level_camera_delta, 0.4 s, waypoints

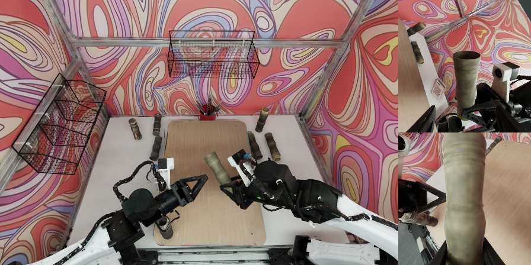R 90 592 274, -68 59 43, 69 31 66, 36. L 7 568 280, 83 -4 56, 20 -91 -36, 69. Camera 894, 0 78 63, 100 -1 0

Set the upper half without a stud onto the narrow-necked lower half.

R500500500500500500494 L549499532501500501501
